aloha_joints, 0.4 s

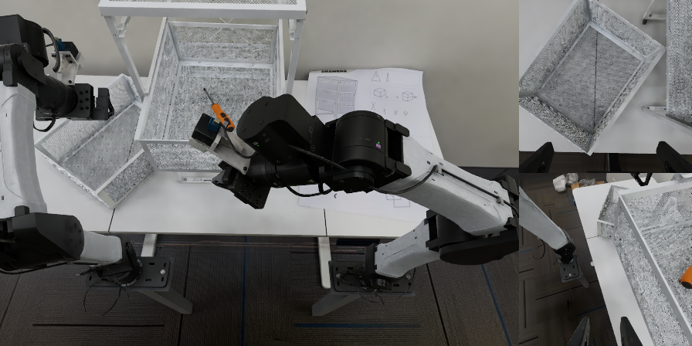R joints 79 83 108 -66 7 3, 87 48 377, 26 70 -66, 95 -30 4, 29. L joints 14 78 98 -84 6 11, 278 360 302, 46 1 -89, 3 -100 1, 95. Camera -166 -11 828, 50 -1 -87, 2 -100 2
[0.243, 1.353, 1.705, -1.458, 0.108, 0.184, 1.00, 1.385, 1.452, 1.879, -1.158, 0.125, 0.049, 0.31]

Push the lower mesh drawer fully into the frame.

[0.243, 1.353, 1.705, -1.458, 0.108, 0.184, 1.00, 1.530, 1.415, 1.588, -0.904, 0.519, 0.372, 0.32]
